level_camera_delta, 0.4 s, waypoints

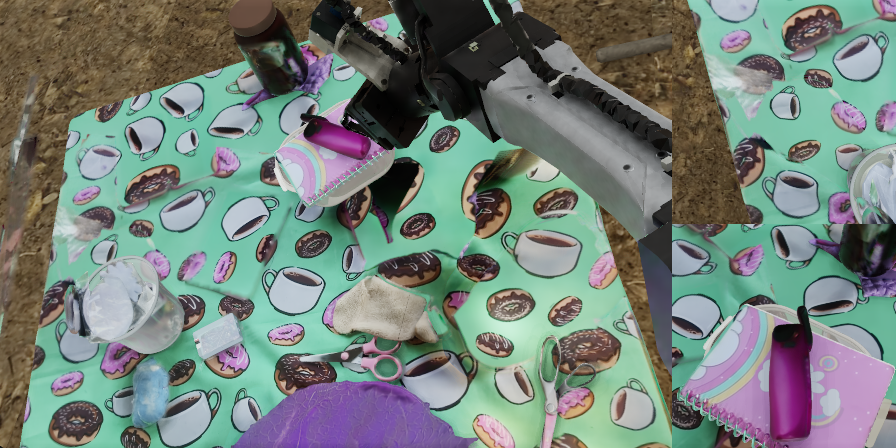R -140 541 474, -67 59 44, 56 2 83, 54. L -593 414 390, 8 88 46, 98 1 -18, 93. Camera 724, -26 82 50, 95 30 0

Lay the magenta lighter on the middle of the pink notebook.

R500503500500500500501 L500500500
